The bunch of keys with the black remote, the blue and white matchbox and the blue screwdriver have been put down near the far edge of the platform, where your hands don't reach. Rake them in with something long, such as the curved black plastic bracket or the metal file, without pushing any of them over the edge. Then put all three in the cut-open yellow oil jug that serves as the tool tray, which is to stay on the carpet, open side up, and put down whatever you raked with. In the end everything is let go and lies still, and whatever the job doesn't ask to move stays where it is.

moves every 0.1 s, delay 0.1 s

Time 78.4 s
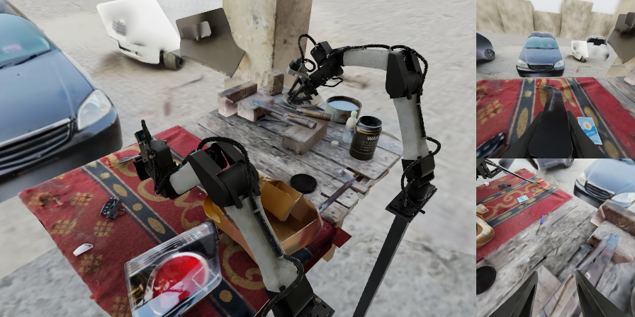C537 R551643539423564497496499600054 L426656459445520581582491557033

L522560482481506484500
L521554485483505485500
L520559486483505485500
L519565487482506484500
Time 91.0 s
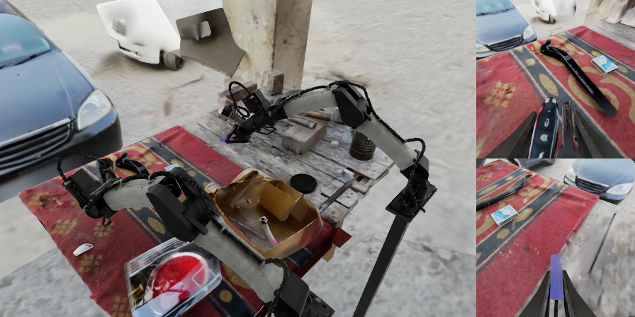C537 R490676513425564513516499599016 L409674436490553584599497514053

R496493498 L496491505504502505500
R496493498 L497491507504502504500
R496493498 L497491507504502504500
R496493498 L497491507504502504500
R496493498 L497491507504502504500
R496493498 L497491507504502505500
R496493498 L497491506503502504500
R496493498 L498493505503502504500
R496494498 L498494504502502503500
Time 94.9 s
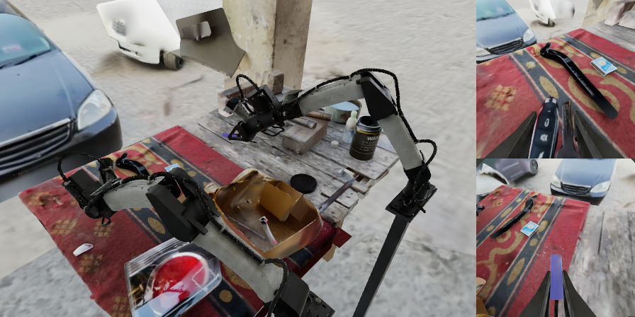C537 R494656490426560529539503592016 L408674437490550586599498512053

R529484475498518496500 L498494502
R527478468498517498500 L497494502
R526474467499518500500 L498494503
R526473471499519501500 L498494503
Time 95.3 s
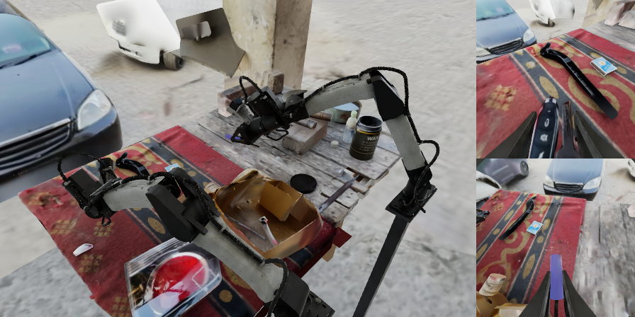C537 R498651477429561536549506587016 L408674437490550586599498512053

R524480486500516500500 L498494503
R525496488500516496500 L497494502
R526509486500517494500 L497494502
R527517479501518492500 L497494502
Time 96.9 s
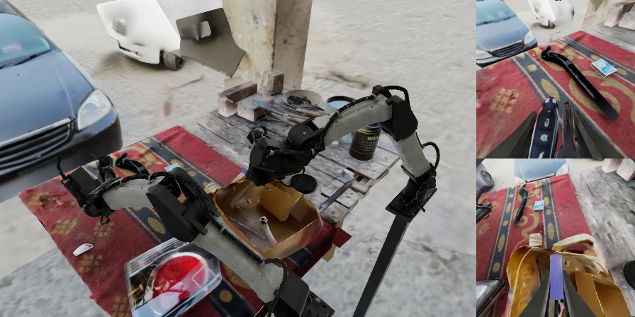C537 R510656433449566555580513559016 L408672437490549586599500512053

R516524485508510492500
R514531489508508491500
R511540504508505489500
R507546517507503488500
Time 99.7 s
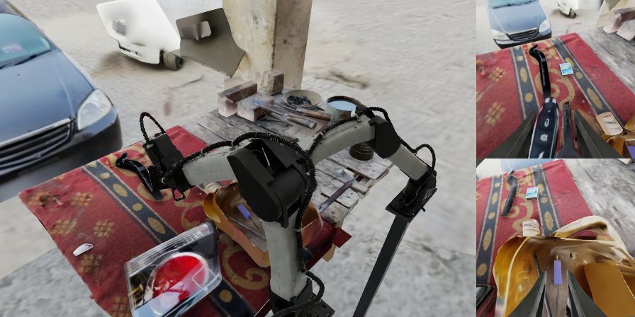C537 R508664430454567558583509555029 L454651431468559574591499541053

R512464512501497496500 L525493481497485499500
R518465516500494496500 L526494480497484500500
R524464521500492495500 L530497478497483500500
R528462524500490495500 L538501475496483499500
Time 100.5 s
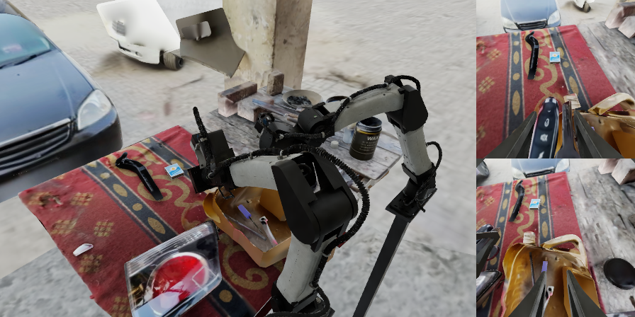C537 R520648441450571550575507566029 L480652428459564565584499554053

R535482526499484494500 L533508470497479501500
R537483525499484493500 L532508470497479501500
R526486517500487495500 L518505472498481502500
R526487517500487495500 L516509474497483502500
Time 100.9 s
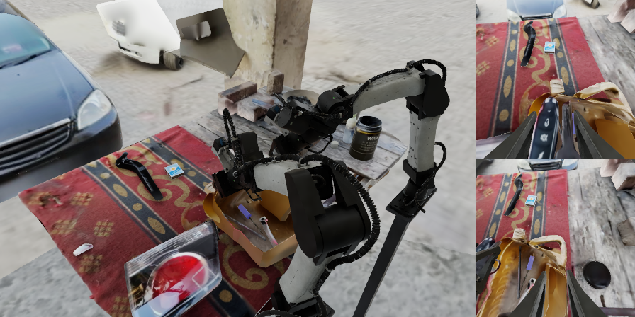C537 R529643448449574544569504573029 L493654427456566561580499560053

R530490519499486495500 L518513475497484502500
R537491524499485494500 L527516477496486502500
R541488526498486494500 L524515483499489503500
R541488523498486493500 L513511488502489504500
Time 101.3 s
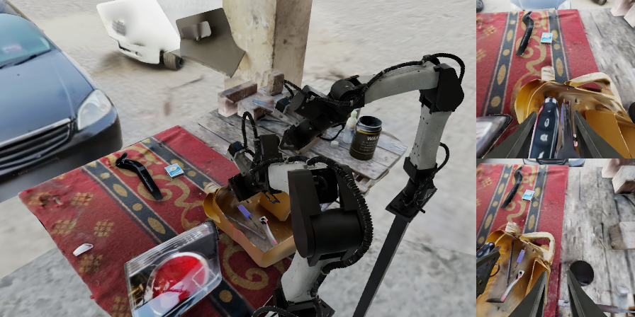C537 R538641456448577538561502579029 L503657426454568557577499564053

R542494520498485491500 L504511493503490504500
R537501513498487490500 L499508495504491504500
R540504512497488489500 L492517499505492504500
R542503513496489490500 L485526501505492504500
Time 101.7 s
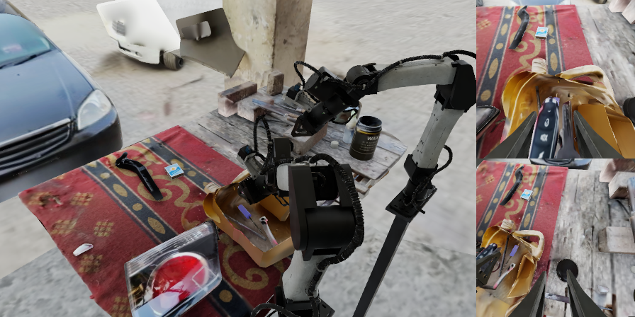C537 R546636464447578533555502584029 L509661427454568557576498565053

R538502513496492492500 L484535502503495503500
R532500509497494494500 L486534502502497503500
R522502501498494495500 L488523501503498503500
R512506498499496495500 L490516500503498504500
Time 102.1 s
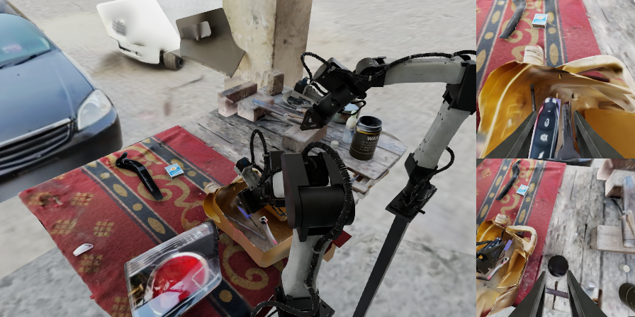C537 R553634470447580529551502586029 L507674429454569556576498565053

R506508499500498496500 L491513497502497504500
R503507501500500497500 L490513493501496504500
R501508501501500497500 L490513490500496503500
R501508501500500497500 L489511488499496503500
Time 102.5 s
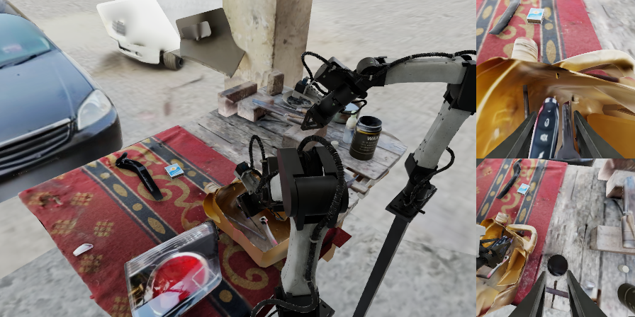C537 R554634470448580529551502586029 L507679431455569557577497564053

R501507501500500497500 L490510488499496504500
R501506502 L491508488498496504500
R502505502 L493505490498496503500
R502504502 L494502492499497502500
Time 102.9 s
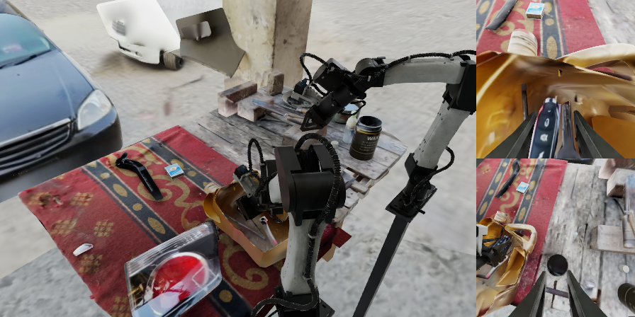C537 R553635470448581529551501586029 L506681431455570556576498564053

R502504501 L494499494500497502500
R502504501 L494499494500497502514
R502504501 L493499494499497502514
R502504502 L493499493499497503510
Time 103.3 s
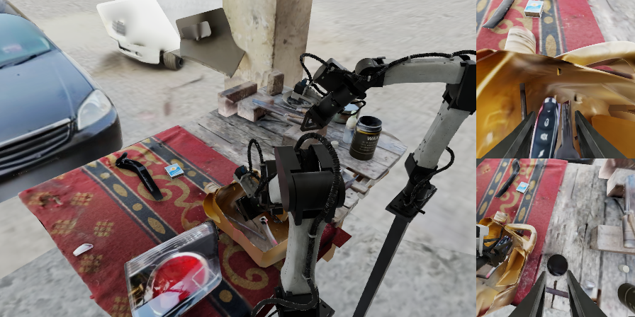C537 R553635470448581529551501586029 L507681431456570556577497564061

R502504502 L492498493499496503500
R502504502 L492498493499496503500
R502504501 L492498493499496503500
R502504501 L492498493499496503500
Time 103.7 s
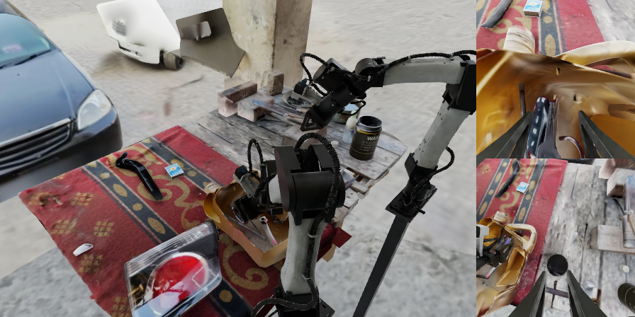C537 R553635470448581529551501586029 L507681431456570556577497564066

R502504501 L492498493499496503500
R502504501 L492498493499496503500
R502504501 L492498493499496503500
R502503501 L493498493499496503500
R502503501 L495499494499497503500
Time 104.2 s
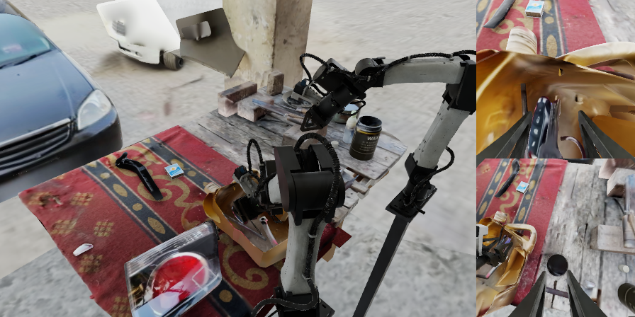C537 R553635470448581529551501586029 L506681431455570556576498565066

R502503501 L497499495
R502503500 L498500496
R502503500 L499500496
R502503500 L499500496
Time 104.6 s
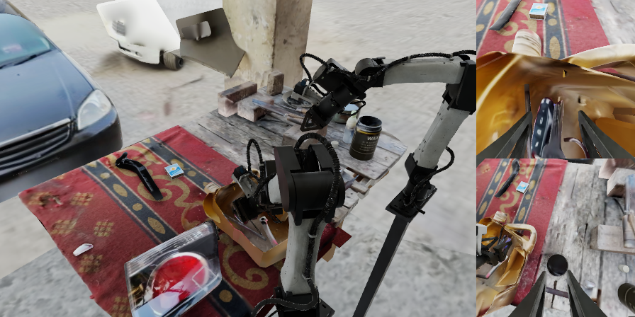C537 R553635470448581529551501586029 L505681430453569555575499566066

R502503501 L500500496
R502503501 L500500496
R502503500 L500500496
R502503500 L500500496
R502503500 L500500496
R502503501 L500500496
R502503501 L501500497
R502503501 L501501497
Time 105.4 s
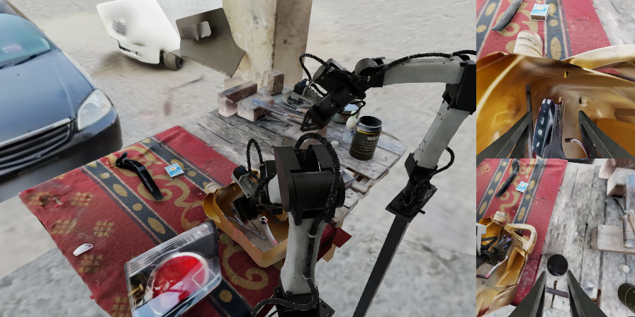C537 R553635470449581529551501586029 L505681430452569555575500566066

R502503500 L501501497
R502503500 L501501497
R502503500 L501501497
R502503500 L502493492497500499500
R502503500 L503485487494500498500
R502503500 L503465488494501498500
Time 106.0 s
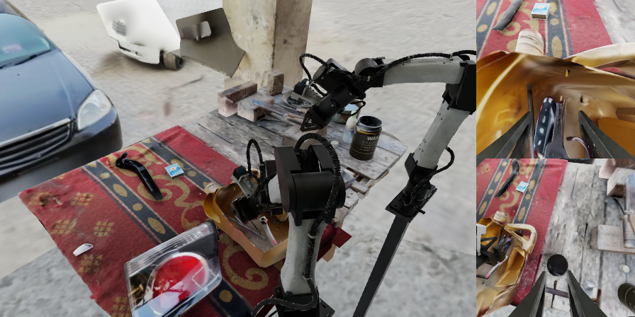C537 R553635470449581529551501586029 L505680428452570553575501566066

R502503500 L503448493496502499500
R502502500 L496445509498503499500
R502502500 L490452519499505499500
R502502500 L481474524496505498500
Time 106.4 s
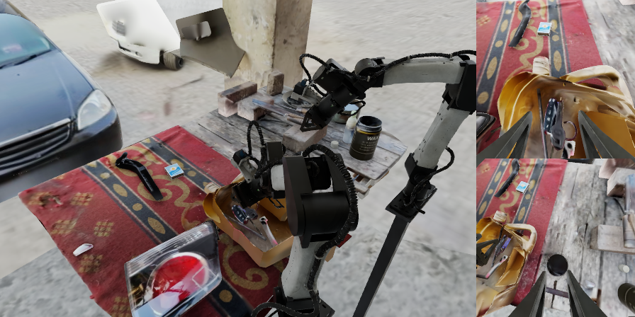C537 R553635470449581529551501586029 L504663430452569554575500566066

R502502500 L476490526495507497500
R502502500 L477501527494507497500
R502502500 L477506529495508497500
R502502500 L476504532497508497500
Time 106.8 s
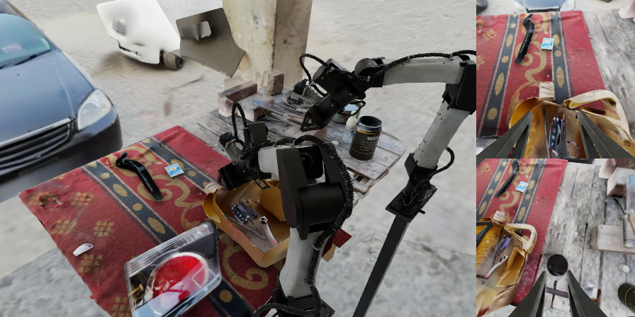C537 R553635470449581529551501586029 L493657438452570553575502566066

R502502500 L473502535498508497500
R501502500 L481503528499507497500
L482506528499507497500
L481509529499507497500
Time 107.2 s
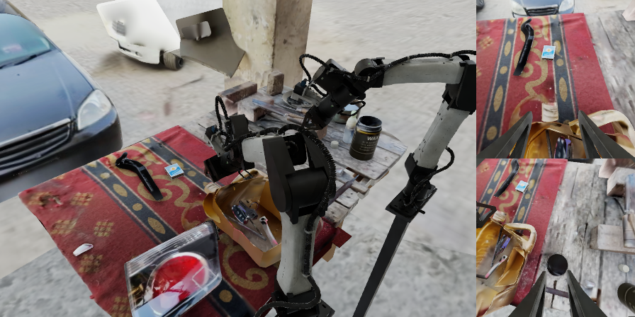C537 R553636470449581529551501586029 L484656445454571553577502564066

L473510535499506497500
L480510526499505498500
L481512526499505498500
L480515528499506497505
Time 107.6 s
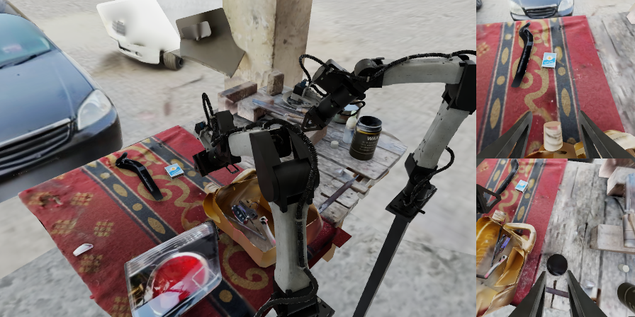C537 R553636470449581529551501586029 L476658452454571553577502563066

L473517535500506497505
L479516525499505497500
L481520523498505497500
L481521526498506497500
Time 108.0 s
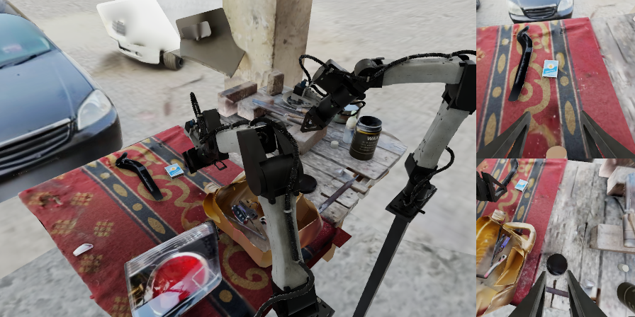C537 R554636470450581529551501586029 L467661459455572553578502563070

L475524532499506497500
L481524523499505496500
L481526521498505496507
L480525524498506496507
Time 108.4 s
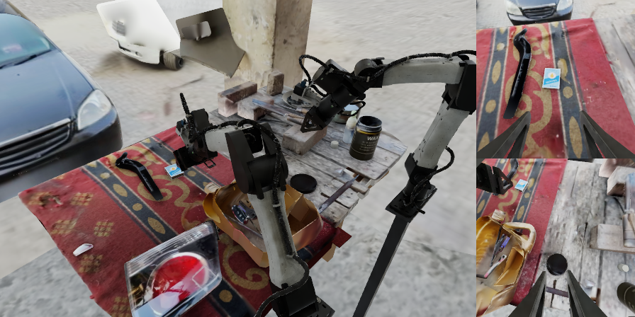C537 R554636470450581529551501586029 L459665465456572553578502562072

L475526532499506496500
L483526522498505496500
L483530519498505496500
L485529519499505496500
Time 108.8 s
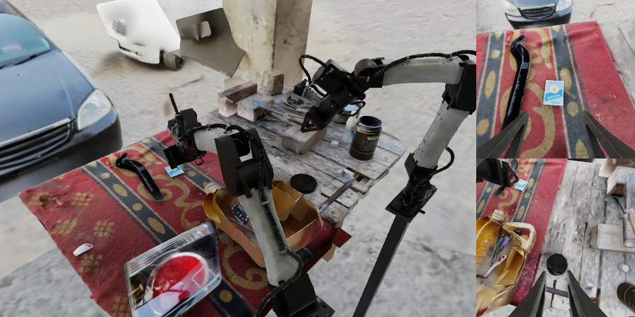C537 R554636470450581529551501586029 L451669473457572554579502561077

L482527524501504497500
L489525515500504497500
L493525513501504498500
L496522515502504499500
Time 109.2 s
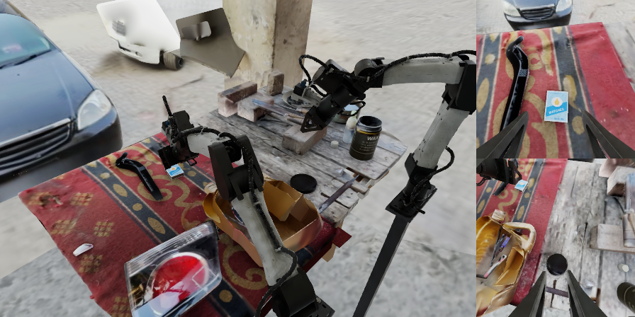C537 R554636470450581529551501586029 L445673478457572554579501561077

L495519519505504501500
L497520516504503500500
L499520513503502500500
L500517512502502500500
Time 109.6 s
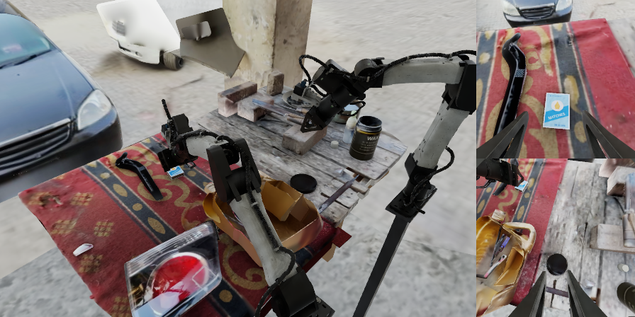C537 R554636470450581529551501586029 L444677479457572555579501561077

L499508511503503501500
L497501509504503500500
L497499508504503501500
L498500509504503501500
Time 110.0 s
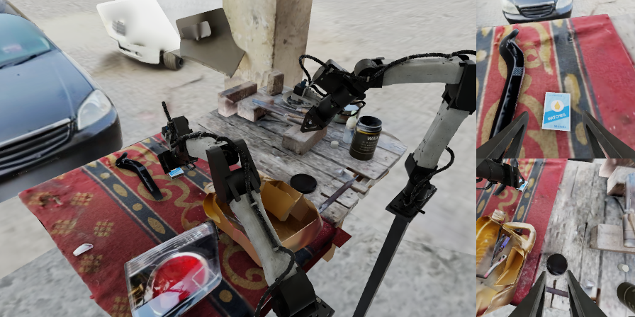C537 R554636470450581529551501586029 L444678479457572554579502561077

L498500509504503501500
L498500509504503501500
L498500509504503501500
L498500509504503501500
L498500509504503501500
L498500508504503500500
L499502506503502500500
L499504504
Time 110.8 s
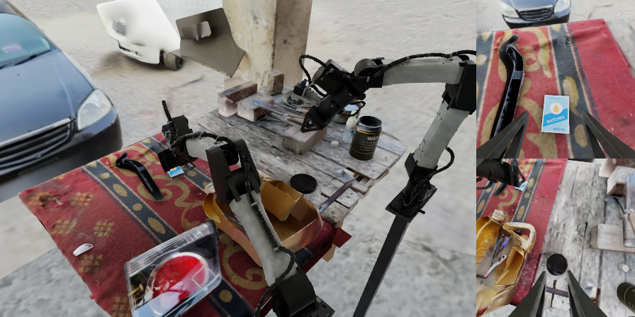C537 R554636470450581529551501586029 L444677481457570557580501559077

L499505503
L500506502
L500506502
L500506502
L500506502
L500506502
L500506502
L500506502
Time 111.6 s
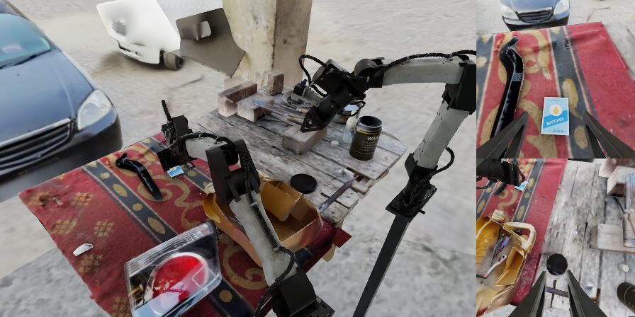C537 R554636470450581529551501586029 L443676481457570558581500559077

L500505501
L500503500
hold
hold
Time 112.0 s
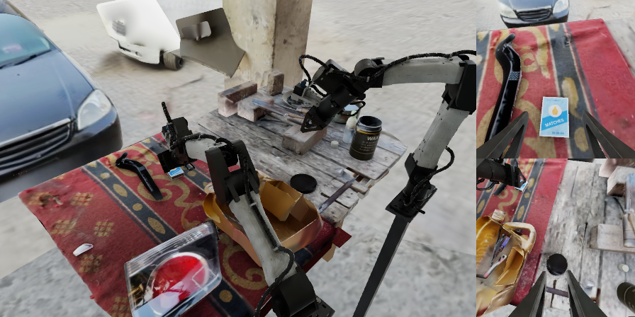C537 R554636470450581529551501586029 L444678481458570558581500559077

hold
L501510499499499500500
L503522498498498500500
L503531498498498500500
L504540496497498499500
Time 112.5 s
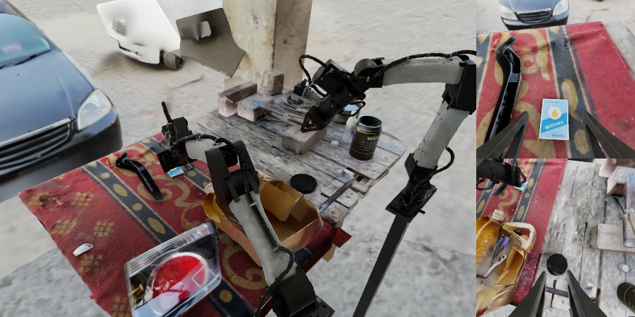C537 R554636470450581529551501586029 L443679482457568559581500559077

L505545494496498498500
L505544492495498498500
L506535493496498498500
L505526493496498499500
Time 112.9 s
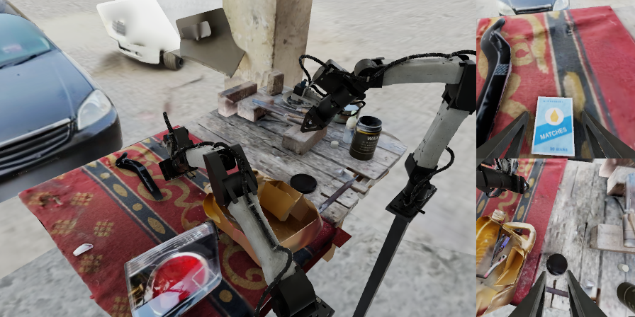C537 R554636470450581529551501586029 L443688482458570558581500559077

L505516494497498499500
L504509494497499499500
L504509494497499499494
L505509494497499499494
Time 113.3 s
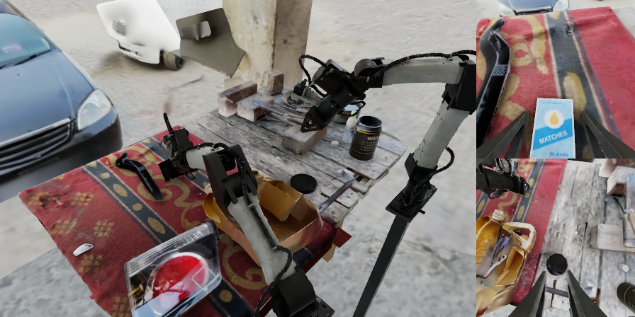C537 R554636470450581529551501586029 L443688482457569559581500559075

L505509494497499498488
L505509494497499498488
L505509494496498499488
L505509494496498499488
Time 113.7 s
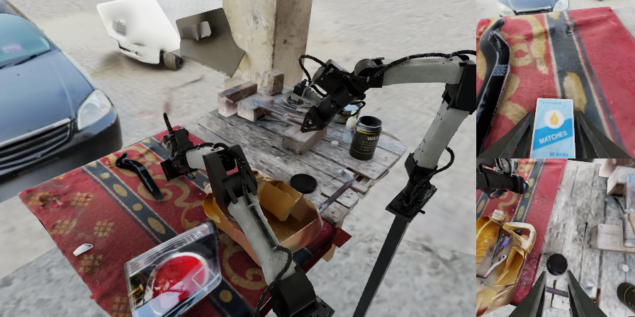C537 R554636470450581529551501586029 L443688482457569559581500559058

L505509494496498499488
L504509494497499498488
L504510494497498498488
L505509494497499498488
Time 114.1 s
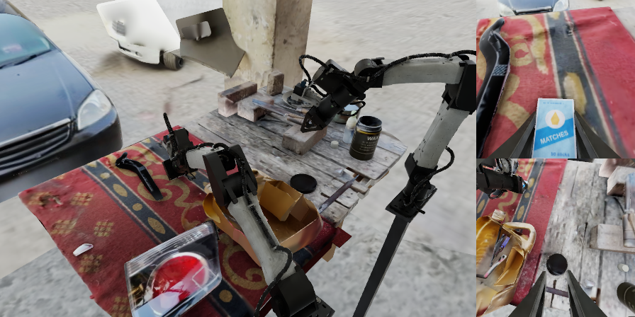C537 R554636470450581529551501586029 L443688482457569559581500559049

L505509494496498499494
L505509494496499499494
L510490496498501499494
L514472497500504499504
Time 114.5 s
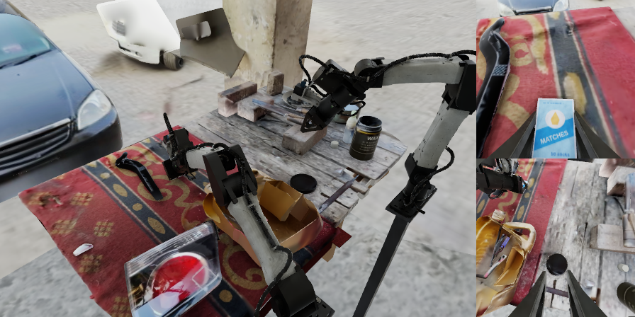C537 R554636470450581529551501586029 L443688482457569559581500559049

L518463493500504499500
L520455489499504499500
L520445487500504500500
L519439486500503500500
L520446484499503500500
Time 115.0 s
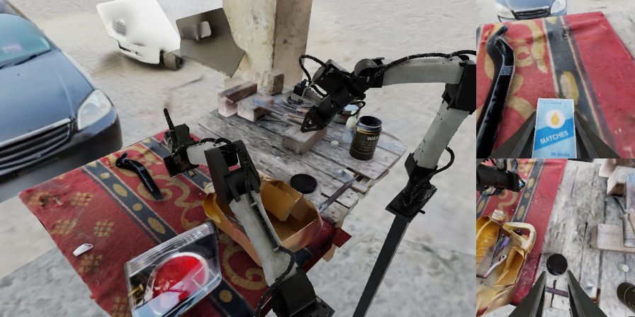C537 R554636470450581529551501586029 L445681480459569560582499557049

L521457484498503499500
L517470484497501498500
L514479485496500498500
L511489488496500498500
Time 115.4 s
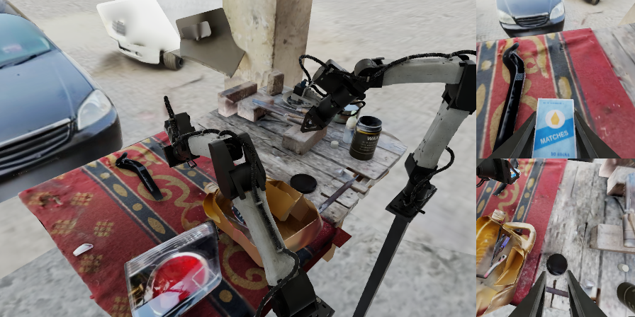C537 R554636470450581529551501586029 L447670478459568561583500556049

L508494490497500498500
L506495492
L506497493
L506500494
L506502495498500499500
L505505496
L505506496
L505506496
L505506496
L504505496
L505505496
L505505496
L504505496
L504505496
L504505496
L504504496
L504504496
L504505496
L504504496
L504504496
L509485493501497501500
L514465489504495503500
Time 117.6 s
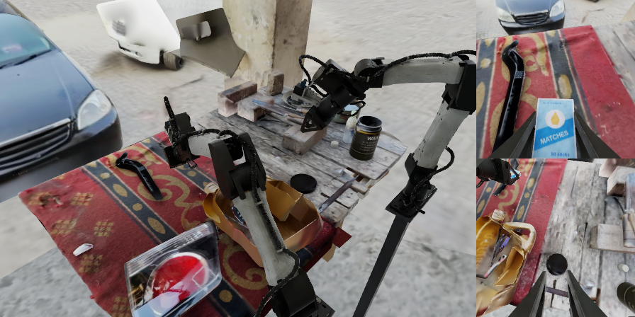C537 R554636470450581529551501586029 L447672477460569560583500556049

L523459480504494503500
L528444477506494504500
L529438479508494504500
L530446477506495503500
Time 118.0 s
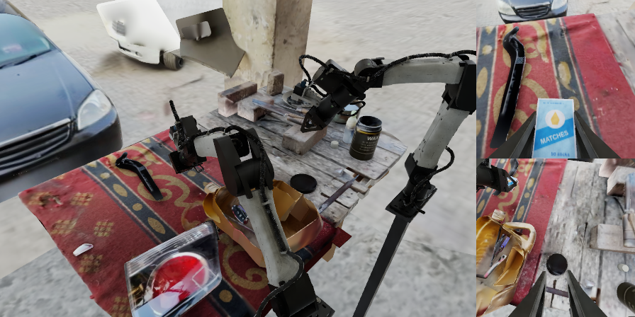C537 R554636470450581529551501586029 L454670470460571557582500558049

L530459472503494502500
L531470466500494500500
L525476472500494500500
L526476471499494500500
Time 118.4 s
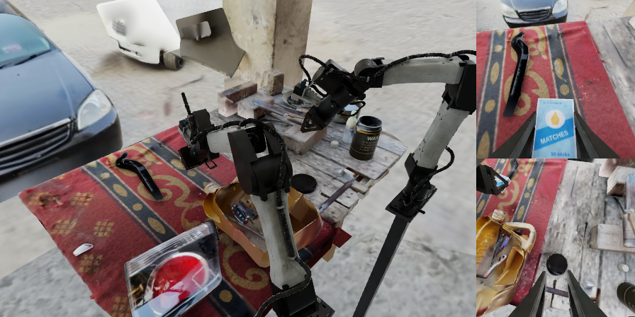C537 R554636470450581529551501586029 L464661462458571557581500559049

L529478467498494499500
L534481460497494498500
L529483466497495499500
L528484465497494499500
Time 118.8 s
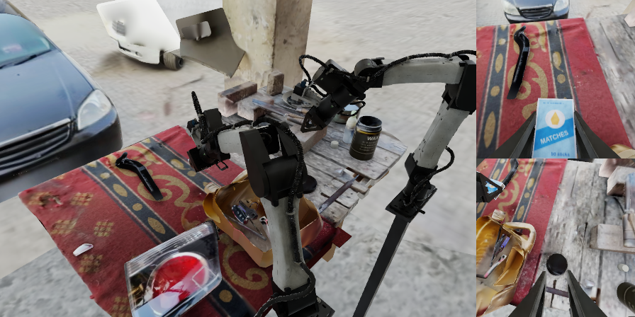C537 R554636470450581529551501586029 L472658456458571556579500561049

L530488462497494499500
L536491456496493498500
L538490455497493499500
L536490456497493499500
